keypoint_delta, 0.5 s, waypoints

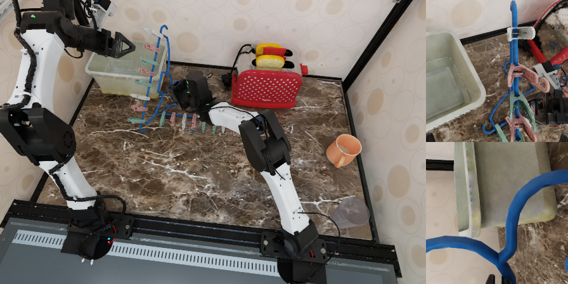R -146 707 649, -72 32 61, 29 94 -15, 6. L -262 509 642, 57 60 55, 80 -25 -55, 88. Camera 837, 2 86 51, 100 -3 0

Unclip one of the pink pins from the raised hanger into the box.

R500500500502507499498495500 L537485514495507499499513485
